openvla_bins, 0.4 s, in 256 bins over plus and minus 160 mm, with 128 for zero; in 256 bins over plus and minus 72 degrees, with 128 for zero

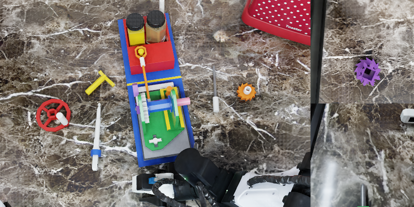R -23 203 822, -82 22 53, -1 -93 37, 36. L -462 -205 860, -2 -18 98, 100 -4 2, 45. Camera 853, -1 -36 -93

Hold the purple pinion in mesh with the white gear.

128 128 128 128 128 128 99 130 124 155 127 129 129 125
